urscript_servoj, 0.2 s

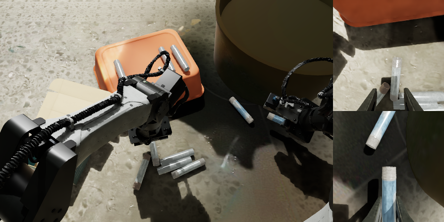R joints -27 101 61 -31 -19 -86, 358 -351 57, 42 15 -89, 81 -50 30, 20. L joints -36 106 76 -54 -10 -50, 310 44 73, 18 8 -98, 26 -97 -3, 39. Camera 0 4 720, 51 -2 -86, -1 -100 1
servoj([-0.4738, 1.7676, 1.0727, -0.5453, -0.3314, -1.4929]) # right
rq_move(200) # right
servoj([-0.6222, 1.8554, 1.3328, -0.9446, -0.1725, -0.8692]) # left
rq_move(150) # left

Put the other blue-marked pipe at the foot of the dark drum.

servoj([-0.4818, 1.7834, 1.0885, -0.5175, -0.4035, -1.5141]) # right
rq_move(255) # right
servoj([-0.6320, 1.8661, 1.3107, -0.9029, -0.1629, -0.8447]) # left
